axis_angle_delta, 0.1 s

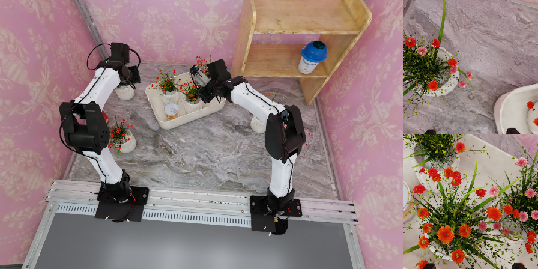R 435 22 177, 53 48 -70, 79 -57 20, 57. L 465 343 186, 60 17 -78, 31 -95 3, 53. Camera -193 -15 902, 49 2 -87, 7 -100 1

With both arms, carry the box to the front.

right position: -1.4 -2.2 0.5; rotation: -0.73 0.02 0.69 10.1; gripper: 5.7
left position: -3.3 -3.4 0.1; rotation: -0.19 0.79 0.59 10.0; gripper: 5.3
